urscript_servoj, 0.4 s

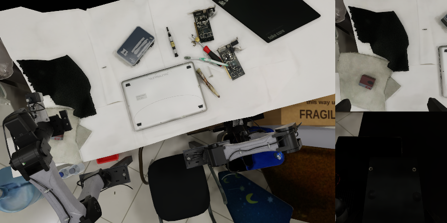R joints -87 158 38 32 -48 -88, 140 -420 112, 74 1 -67, 2 -100 0, 73. L joints 13 76 99 -84 6 12, 274 281 633, 49 2 -87, 1 -100 -2, 92. Camera 144 -79 1554, 6 -2 -100, -23 -97 0
servoj([-1.5229, 2.7520, 0.6548, 0.5526, -0.8327, -1.5443]) # right
rq_move(52) # right
servoj([0.2312, 1.3274, 1.7285, -1.4597, 0.0998, 0.2060]) # left
rq_move(0) # left

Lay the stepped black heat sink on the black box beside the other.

servoj([-1.5507, 2.6919, 0.6309, 0.4636, -0.8240, -1.6000]) # right
rq_move(48) # right
